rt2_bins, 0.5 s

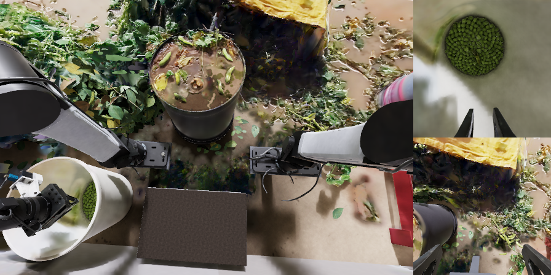R 281 -270 495, 46 2 -89, 2 -100 -2, 95. L -156 378 233, 1 -2 -100, 76 -65 2, 24. Camera -87 -9 745, 27 4 -96, 5 -100 -3

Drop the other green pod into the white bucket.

0 128 128 128 128 128 128 0 171 147 194 129 129 40 187
